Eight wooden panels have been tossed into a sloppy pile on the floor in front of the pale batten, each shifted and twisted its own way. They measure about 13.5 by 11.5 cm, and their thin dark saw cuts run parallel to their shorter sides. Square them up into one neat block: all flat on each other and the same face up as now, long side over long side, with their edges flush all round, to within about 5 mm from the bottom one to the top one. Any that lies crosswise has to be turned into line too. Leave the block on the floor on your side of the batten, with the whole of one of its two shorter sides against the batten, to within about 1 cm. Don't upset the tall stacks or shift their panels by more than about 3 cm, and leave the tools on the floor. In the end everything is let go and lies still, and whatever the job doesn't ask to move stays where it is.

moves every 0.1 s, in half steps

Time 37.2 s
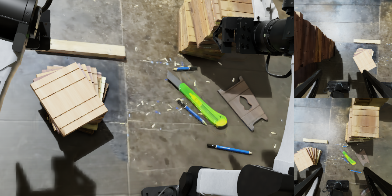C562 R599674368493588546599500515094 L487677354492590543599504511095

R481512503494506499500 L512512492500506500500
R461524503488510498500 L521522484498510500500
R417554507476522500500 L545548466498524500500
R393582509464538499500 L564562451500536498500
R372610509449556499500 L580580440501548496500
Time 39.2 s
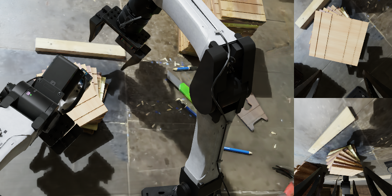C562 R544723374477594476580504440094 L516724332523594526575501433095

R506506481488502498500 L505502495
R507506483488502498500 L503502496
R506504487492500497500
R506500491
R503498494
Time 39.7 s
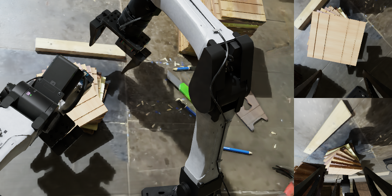C562 R544724372478593471579500439094 L516724331524594526573500432095

hold
hold
hold
hold
R504524499500502500500 L503524496
R507548493 L506548491500502500500
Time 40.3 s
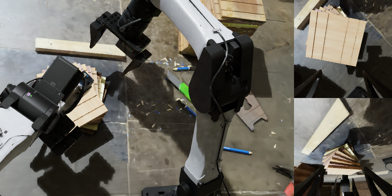C562 R545726370479593469579497439094 L516727330524594525573500431095

R505570497 L505568493
R498574512509502504500 L506568503
R491568525513502506500 L507560516507496497500
R491570529513502506500 L509554520509496496500
R489560528513502506500 L512540525509496496500
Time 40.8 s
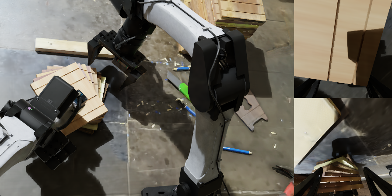C562 R547740368480592467579495439094 L516742327522595521571499430095

R489552524511502506500 L513528527509496496500
R486534520509502504500 L524516537509496496500
R481524517509500504500 L531510542509496496500
R474516507508500503500 L538506550509496496500
R470512498506500503500 L542496559509494494500
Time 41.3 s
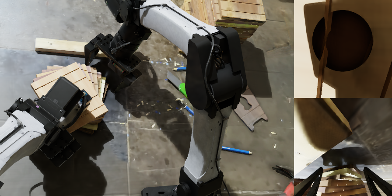C562 R545746369479593469578497438094 L520747332523595522571499429095

R463508491505498505500 L540494556509494494500
R459506488505498505500 L538494550509496494500
R469504494505500505500 L526496533507496495500
R476502498505502505500 L516498521505498497500
R488506500503502505500 L510504514503498496500
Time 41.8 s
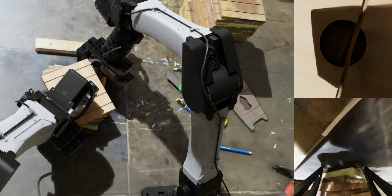C562 R542747367479593470578498438094 L523747337523594524572500431094

R492512501 L506510509502498498500
R492512499 L506510509
R492510499 L506508509
R492510499 L506510509
R492510499 L506510509
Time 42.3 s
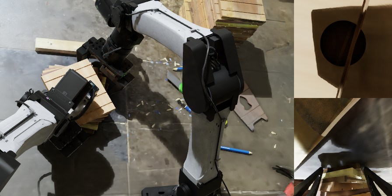C562 R541747367478593471578499438094 L523747337523594524572500431094

R492510499 L506510509
R492510499 L506510509
R492510499 L506510509
R494510499 L506510509
R494510499 L506510509
R494510499 L506508509
R494510499 L506510509
R494510499 L506510509
R494510499 L506510509
R472504485498496502492 L516496523509498494492
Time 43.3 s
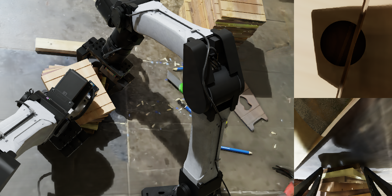C562 R541747367478593471578499438093 L523747337523594525572500431093

R451500470494492501492 L525484539517500487492
R454498465492492501484 L525480539519500485484
R457498459489494504484 L526478537521502484484
R473498458486498510484 L526478533521502486484
R488496455484502511484 L528478534521504486484
